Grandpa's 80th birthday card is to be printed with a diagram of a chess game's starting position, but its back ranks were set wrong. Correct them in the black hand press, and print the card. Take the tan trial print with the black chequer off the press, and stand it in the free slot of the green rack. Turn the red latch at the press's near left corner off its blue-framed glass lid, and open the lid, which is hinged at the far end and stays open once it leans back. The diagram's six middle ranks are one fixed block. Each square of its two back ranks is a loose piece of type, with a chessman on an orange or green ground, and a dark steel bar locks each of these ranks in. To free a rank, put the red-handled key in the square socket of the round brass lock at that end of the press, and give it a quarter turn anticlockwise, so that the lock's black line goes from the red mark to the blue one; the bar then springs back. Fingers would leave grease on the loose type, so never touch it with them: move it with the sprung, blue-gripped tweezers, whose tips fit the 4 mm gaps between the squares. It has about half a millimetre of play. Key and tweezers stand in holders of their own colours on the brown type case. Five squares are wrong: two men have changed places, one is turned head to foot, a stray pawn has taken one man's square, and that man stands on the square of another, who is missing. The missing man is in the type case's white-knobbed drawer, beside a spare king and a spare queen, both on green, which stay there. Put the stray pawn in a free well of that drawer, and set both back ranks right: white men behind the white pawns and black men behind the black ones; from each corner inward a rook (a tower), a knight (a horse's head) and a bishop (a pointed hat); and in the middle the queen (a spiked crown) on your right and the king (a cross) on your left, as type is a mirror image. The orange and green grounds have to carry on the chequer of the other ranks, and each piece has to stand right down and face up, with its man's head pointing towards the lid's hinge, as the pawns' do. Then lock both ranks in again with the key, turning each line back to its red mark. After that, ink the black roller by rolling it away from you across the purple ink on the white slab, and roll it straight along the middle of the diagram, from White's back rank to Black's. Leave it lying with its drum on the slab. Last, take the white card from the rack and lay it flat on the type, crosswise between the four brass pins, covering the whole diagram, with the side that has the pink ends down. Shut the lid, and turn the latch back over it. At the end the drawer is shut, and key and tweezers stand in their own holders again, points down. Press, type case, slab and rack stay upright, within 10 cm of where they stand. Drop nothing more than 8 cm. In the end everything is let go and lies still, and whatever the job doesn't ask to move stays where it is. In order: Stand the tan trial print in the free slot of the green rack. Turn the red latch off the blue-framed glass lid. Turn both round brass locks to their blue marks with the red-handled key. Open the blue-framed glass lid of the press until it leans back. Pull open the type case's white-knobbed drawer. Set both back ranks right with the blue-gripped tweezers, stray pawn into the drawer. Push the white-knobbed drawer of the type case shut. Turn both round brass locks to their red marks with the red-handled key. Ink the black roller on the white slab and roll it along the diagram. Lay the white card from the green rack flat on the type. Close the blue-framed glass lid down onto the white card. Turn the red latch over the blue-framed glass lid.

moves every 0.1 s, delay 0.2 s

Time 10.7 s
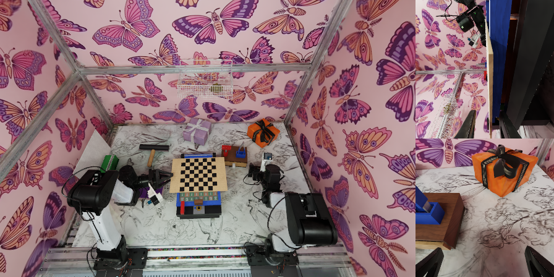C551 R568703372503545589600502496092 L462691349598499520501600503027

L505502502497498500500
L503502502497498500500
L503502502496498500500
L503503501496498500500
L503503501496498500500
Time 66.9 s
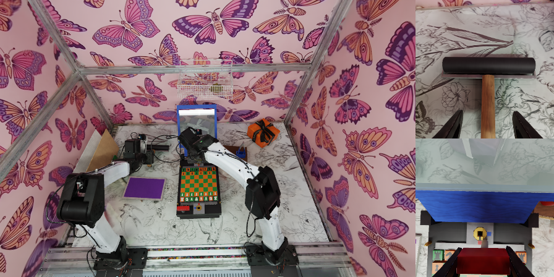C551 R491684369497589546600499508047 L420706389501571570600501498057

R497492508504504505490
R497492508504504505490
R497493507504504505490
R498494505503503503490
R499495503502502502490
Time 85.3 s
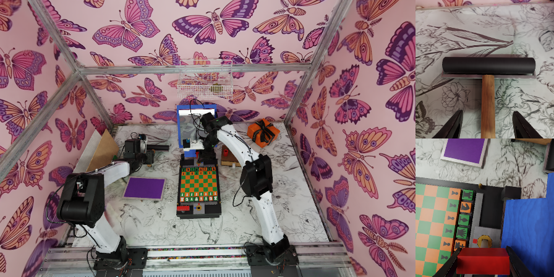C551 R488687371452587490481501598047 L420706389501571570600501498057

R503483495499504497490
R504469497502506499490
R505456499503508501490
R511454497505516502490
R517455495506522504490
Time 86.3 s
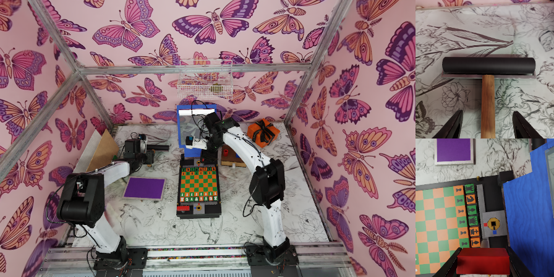C551 R494679366455589502509502600047 L420706389501571570600501498057

R517475508506532506490
R517473508506532506490
R517470509507532506490
R518470508507531506490
R519471507507531506490
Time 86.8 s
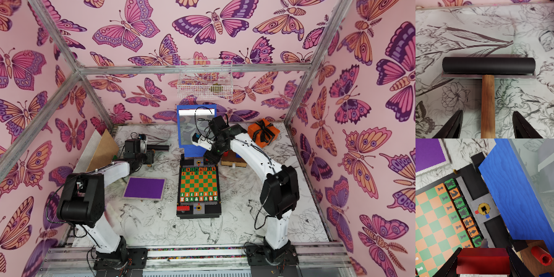C551 R500679367459590516538501592047 L420706389501571570600501498057

R519472506507531506490
R519472506507532506490
R519472506508532506490
R519472506508532506490
R520473505508531506490
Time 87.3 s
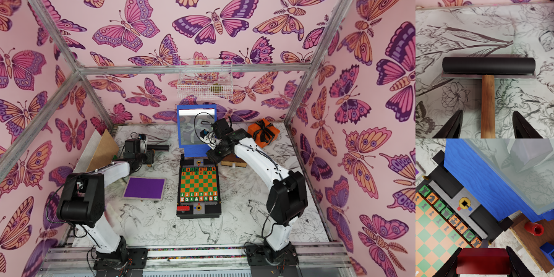C551 R507679368469590531569499572047 L420706389501571570600501498057

R519473504508531506490
R518473503508531506490
R517473502509531506490
R518474502509531506490
R519474501509531506490
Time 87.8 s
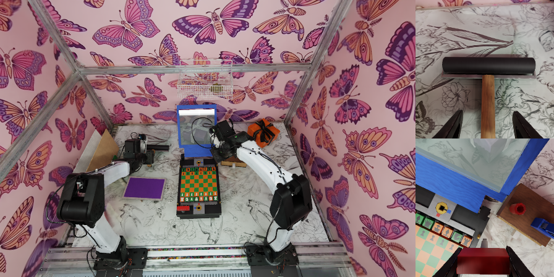C551 R513679370481590540588497548047 L420706389501571570600501498057

R519474502509531506490
R519474501509531505490
R519476506509530506490
R519478512509530507490
R516483525508523507490
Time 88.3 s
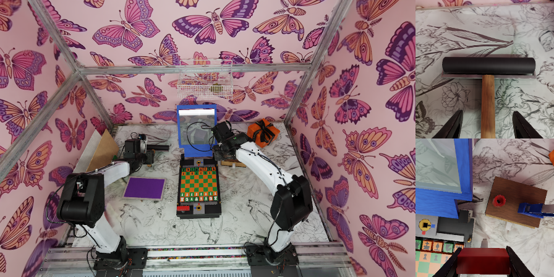C551 R519678371496588547599496514047 L420706389501571570600501498057

R512488536508517506490
R511493539507512505490
R508491532507509504490
R505485528508506504490
R503480526509505505490
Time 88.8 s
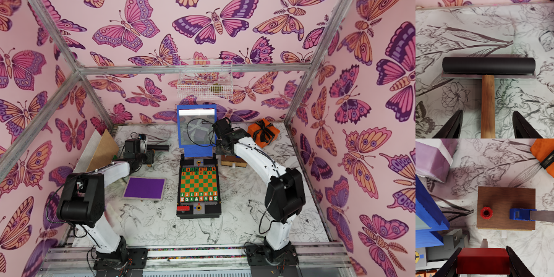C551 R523682379504588547600498495047 L420706389501571570600501498057

R503480525509504505490
R504482522508503504490
R503482518508502504490
R501483513507502504490
R500484509507502504490
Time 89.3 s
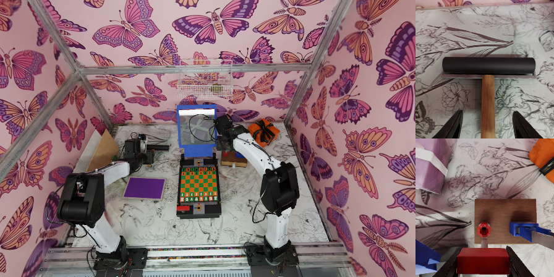C551 R525684386505588548600499491047 L420706389501571570600501498057

R500486507507502503490
R501488506506502503490
R501489505505502503490
R502489503505502503490
R502489503505502503490
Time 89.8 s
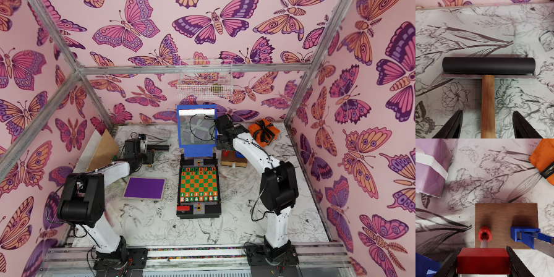C551 R524685388505587549600499491047 L420706389501571570600501498057

R502488503505502502490
R502487502504502502490
R503487502504502502490
R502487502504502502490
R502487502504502502490
R502488501504501502490
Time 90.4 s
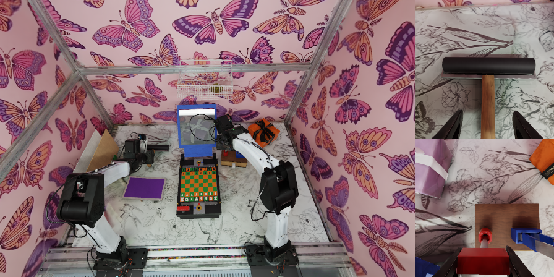C551 R524685388505587550600500491047 L420706389501571570600501498057

R502489500503501502490
R501490500503501501490
R500493501
R499497500
hold
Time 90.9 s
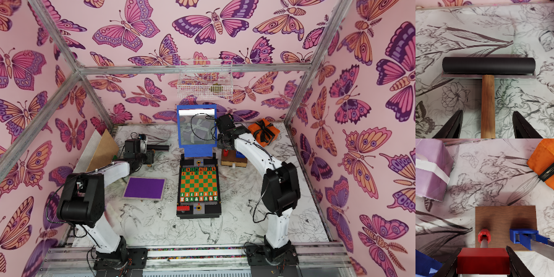C551 R525683389504585552599502490047 L420706389501571570600501498057

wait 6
R500500500499497501490
R499501501499495501490
R497501500499492501490
R497501500498490500490
R497502500498489500490
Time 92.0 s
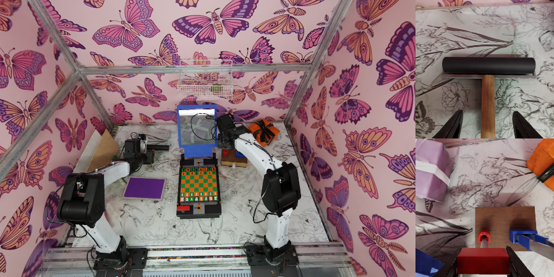C551 R525682389504585553600501490047 L420706389501571570600501498057

R497503500498489500490
R497502499498489500490
R497503499498489500490
R497503499498489500490
R498503499498489500490
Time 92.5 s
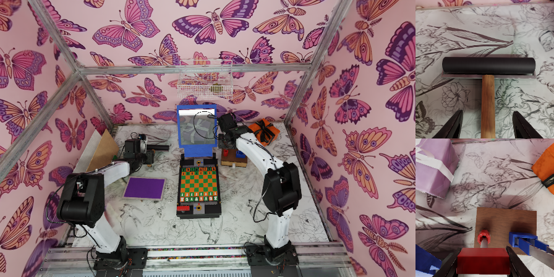C551 R525682390500586552600500499047 L420706389501571570600501498057

R498502499498491500490
R498502499498493500490
R497502499499495501490
R497502499499496501490
R497502499499496501490
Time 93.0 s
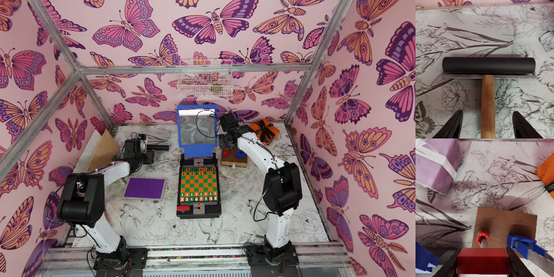C551 R525683390497586551600499507047 L420706389501571570600501498057

R498502499499497501490
R499502499
hold
hold
hold
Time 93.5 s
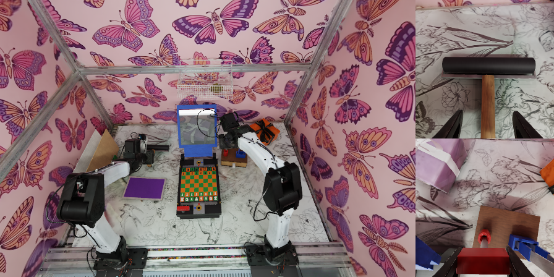C551 R525683390495586550599500510047 L420706389501571570600501498057

R501502501
R501504501499501500490
R501506501
R501508501498501499490
R500511502497501499490
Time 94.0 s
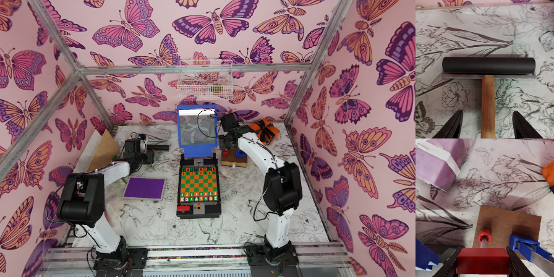C551 R525683390494587550599500511047 L420706389501571570600501498057

R500513502497501499490
R500516502496501498490
R500518502496501498490
R499520503496501498490
R499522505496501498490
R499523505497501499490
R499522505499501499490
R499522503500501500490
R500521502
R500516502
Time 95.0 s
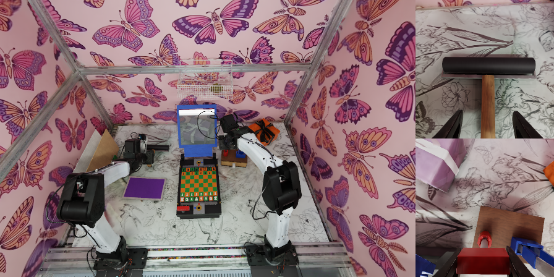C551 R524686390495587549599500511047 L420706389501571570600501498057

R501512501
R501511500
R501508500
R501504500
R501502500
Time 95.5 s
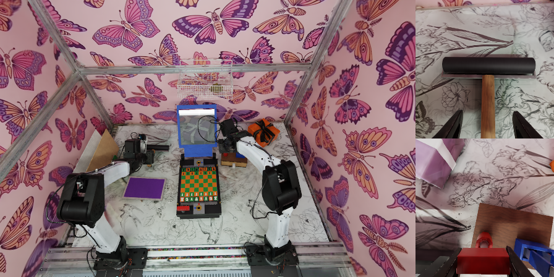C551 R525692390495587549599500511047 L420706389501571570600501498057

hold
hold
hold
R501501500500501500514
R501501500500500500514
R501500500500500500510
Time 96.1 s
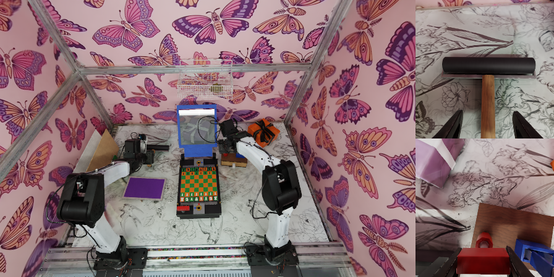C551 R525693390494587549599500511048 L420706389501571570600501498057

hold
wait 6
R501494489501500500500
R503487478502501500500
R504486469505502500500
R504486469510504500500
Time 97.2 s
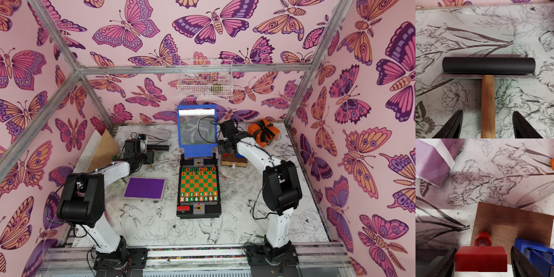C551 R525693389495587549599500510060 L420706389501571570600501498057

R503505472514506500493
R504521478517508500493
R503521491515507500500
R503519497518508500495
R502513501523509501495
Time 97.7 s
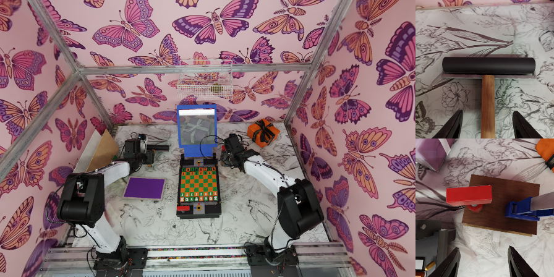C551 R530694372498582557600498506053 L420706389501571570600501498057

R501509500520508501500
R502506502521508502494
R501501507522508503494
R502503503521508503500
R500501503518507502500
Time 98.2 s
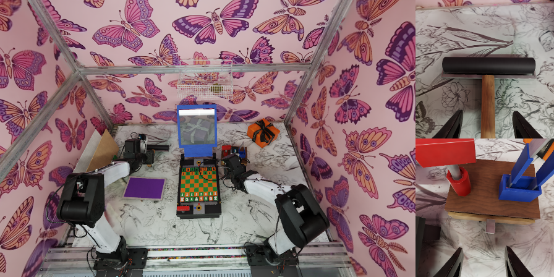C551 R533704367504571570600496499045 L420706389501571570600501498057

R499497505516506503500
R499498505513505502500
R500502502509505501500
R499506501507504500500
R499509499505503500500
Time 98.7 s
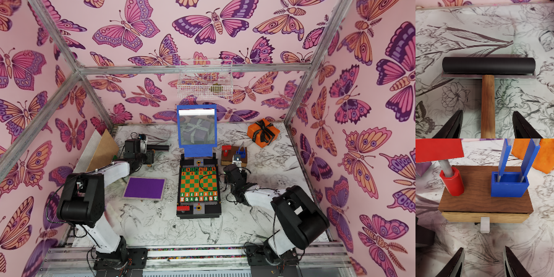C551 R534706366507558581600499493043 L420706389501571570600501498057

R501512497504503499500
R501510498503503499500
R499507500503502499500
R498506501
R498506500
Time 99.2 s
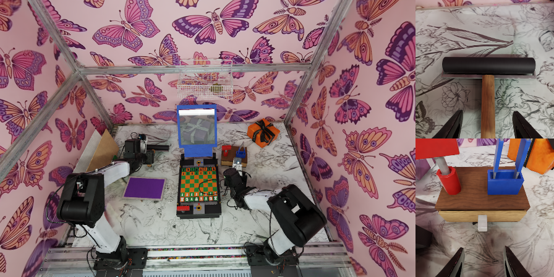C551 R535708365508554584600499490043 L420706389501571570600501498057

R499508499
R499508499
R500508498
R500504499
hold
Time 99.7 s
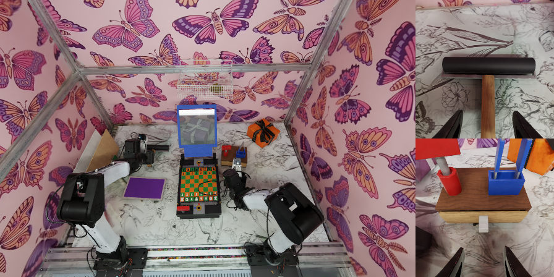C551 R534709365509553585599499490043 L420706389501571570600501498057

hold
hold
hold
R499504509500500501500
R498507517
R498507522501499502500
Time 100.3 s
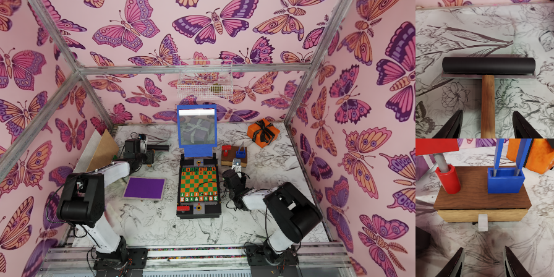C551 R535709365510552585599499489043 L420706389501571570600501498057

R497501525502499503493
R496496524503498503493
R496495521502498502500
R496496517501497502500
R497497515501498501493
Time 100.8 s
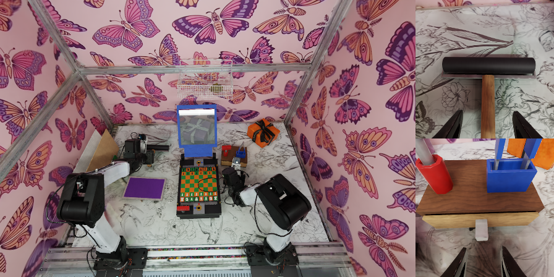C551 R535714369512554584599499487037 L420706389501571570600501498057

R498497515501498501493
R498498515
R499497515
R499495513
R498495510
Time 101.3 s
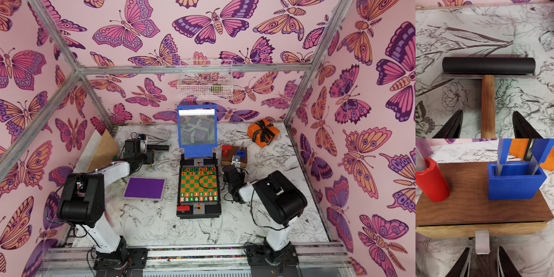C551 R535715373511554584599499487030 L420706389501571570600501498057

R497494509
R496494508
R497495508
R497495507
R497496506
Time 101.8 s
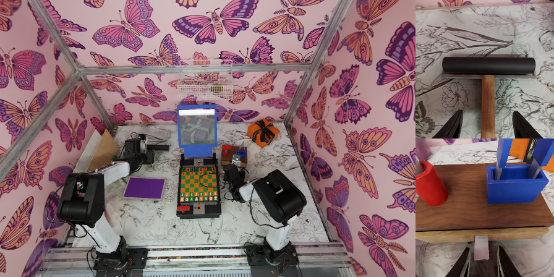C551 R536715374511553584599500487030 L420706389501571570600501498057

R498498503
hold
hold
R500501500500500499479
R500500500500500499479
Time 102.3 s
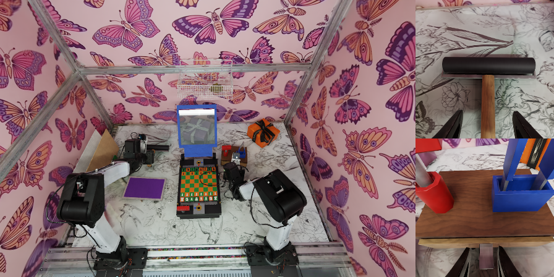C551 R535714376509553584599500489030 L420706389501571570600501498057

R501500500500500499489
R498500500500500501495
R498500500500500501495
R498500500500500501495
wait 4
R499500491
R499500483500501500490
R499500474
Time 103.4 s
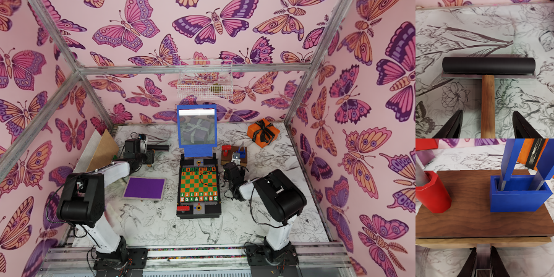C551 R535714376510553584599499489014 L420706389501571570600501498057

R498501467499501500504
R500501473
R500501476
R500501477
R500501475
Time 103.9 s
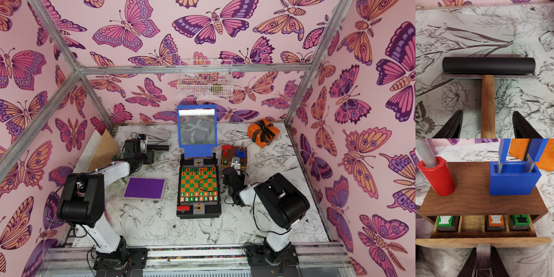C551 R535714370510553584599499488014 L420706389501571570600501498057

R501501479
R501501482
R500501483
R500501482
R500501481
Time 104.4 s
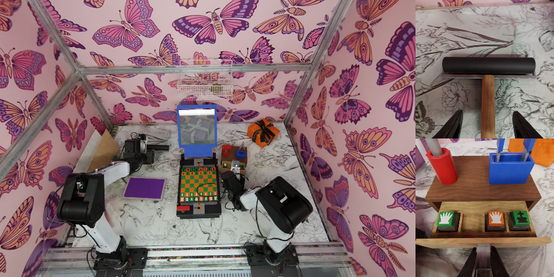C551 R534714365511553584599499488014 L420706389501571570600501498057

R500501482
R500501484
R501501487
R501501489
R501501490
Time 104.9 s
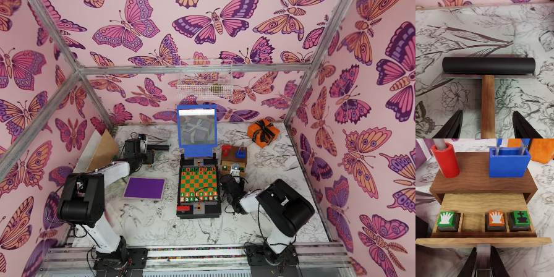C551 R533714362511553584599499488014 L420706389501571570600501498057

R502501491
R502501491
R502500491
R502501492
R502500495
R502500498
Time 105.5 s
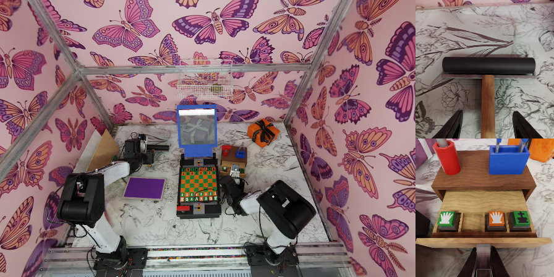C551 R533714360511553584599499488014 L420706389501571570600501498057

R502500499
R502500500
R502500500
R502500500
R502500500
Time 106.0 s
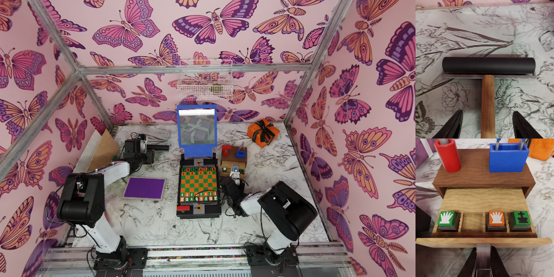C551 R533714359510553584599499488014 L420706389501571570600501498057

R502500500
R502500500
hold
R501500500500499500527
R501500500500499500527
R500500501500499500516
R499499503
R499499503
R499499502
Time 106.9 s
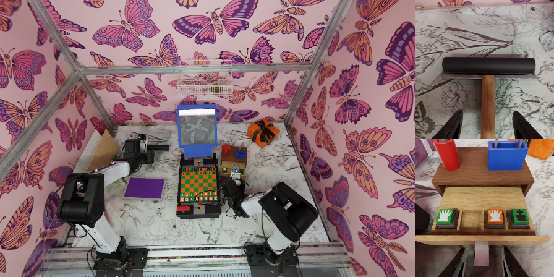C551 R533714358510554584599499489040 L420706389501571570600501498057

R498499502
R498499502
R498499502
R499499502
R499499502
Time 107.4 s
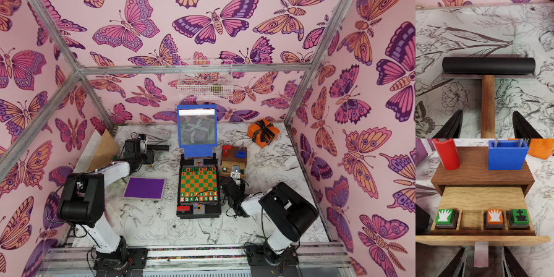C551 R533715358510554584599499489040 L420706389501571570600501498057

R499499502
hold
hold
hold
R501498490497500498500
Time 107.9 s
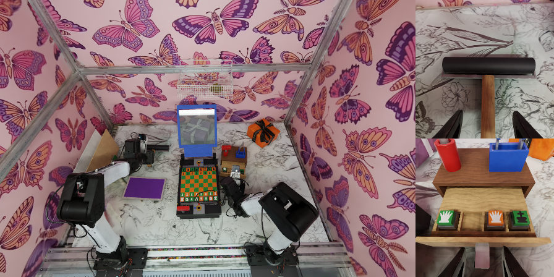C551 R533714359509553584599499489040 L420706389501571570600501498057

R502497480494500496500
R504491482488499497500
R507486488484499499500
R512483502479500501507
R517486509475501502507
R519489511472500501508
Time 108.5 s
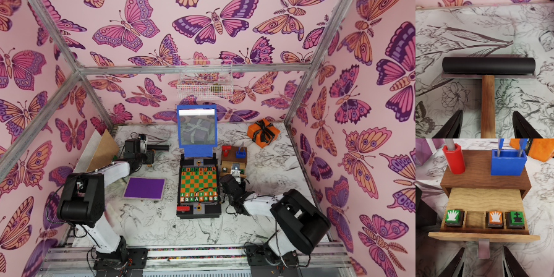C551 R533710357509558581600498491040 L420706389501571570600501498057

R518491509470499501500
R516492508470498501506
R516495508470498500500
R514495507476497500500
R511494508482498500500
